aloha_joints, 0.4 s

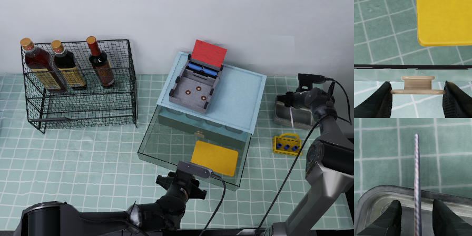R joints -21 119 -83 14 30 -25, 489 -435 68, 48 -3 -88, -8 -100 -1, 25. L joints -79 97 -58 45 44 -90, 181 -34 124, 54 -18 -82, -32 -95 0, 39. Camera -1 1 937, 43 -1 -90, 0 -100 1
[-1.380, 1.685, -1.017, 0.783, 0.776, -1.576, 0.39, -0.360, 2.076, -1.456, 0.252, 0.521, -0.441, 0.25]

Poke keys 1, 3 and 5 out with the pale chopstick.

[-1.380, 1.685, -1.017, 0.783, 0.776, -1.576, 0.34, -0.360, 2.077, -1.450, 0.253, 0.518, -0.441, 0.00]
